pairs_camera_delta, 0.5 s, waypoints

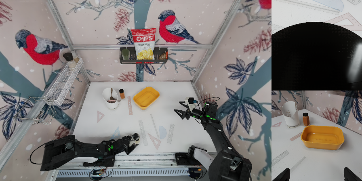R 300 113 769, -75 -29 60, 63 -58 52, 80. L -6 371 793, 67 10 74, 51 66 -55, 42. Camera 880, 0 -65 -76

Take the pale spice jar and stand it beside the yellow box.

R: position x=+0 y=+0 z=+0 rotation rx=+0.0 ry=+0.0 rz=-0.1 grip=-1 | L: position x=+19 y=-53 z=-26 rotation rx=+0.1 ry=+4.4 rz=+3.4 grip=-19
